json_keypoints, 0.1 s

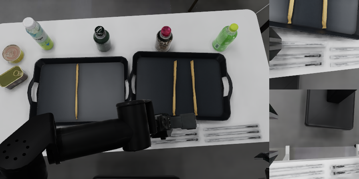R 236 -414 104, -2 31 -95, 100 8 0, 60. L 378 -120 40, 4 -41 -91, -100 -7 -1, 8. Camera 300 3 869, 26 1 -96, 0 -100 -1
{"right": {"points": [239.1, -451.5, 218.0, 196.4, -416.9, 104.1, 275.9, -410.8, 104.1]}, "left": {"points": [373.6, -70.9, 149.5, 364.3, -121.4, 40.2, 391.8, -119.5, 40.4]}}

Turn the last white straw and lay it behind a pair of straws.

{"right": {"points": [239.4, -451.7, 217.9, 196.5, -417.1, 104.0, 276.4, -410.9, 104.0]}, "left": {"points": [372.7, -71.3, 140.6, 364.0, -121.7, 31.3, 389.6, -119.9, 31.4]}}
